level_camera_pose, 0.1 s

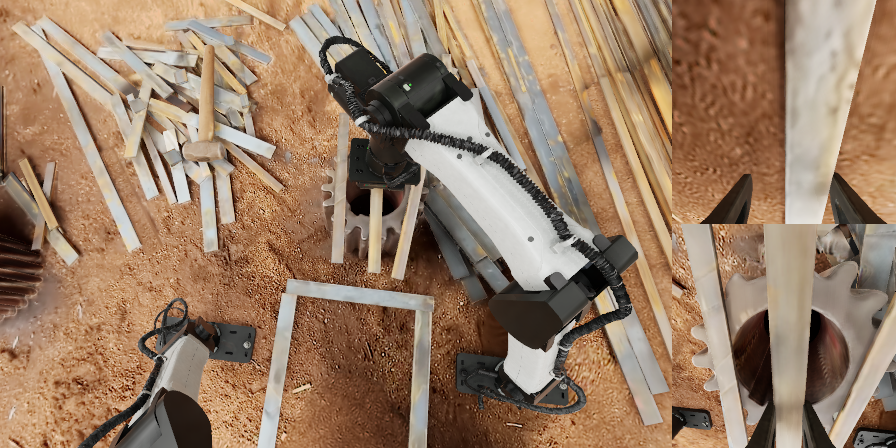R 39 531 242, -7 99 8, 100 7 -6, 19. L -37 711 -251, 0 99 11, -10 11 -99, 54. Camera 727, -6 95 30, 100 6 0
R510633310493599508600507494019 L491678187500599511490511401054

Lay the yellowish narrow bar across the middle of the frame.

R503623292484598510595513528000 L490676191499599516490516402054
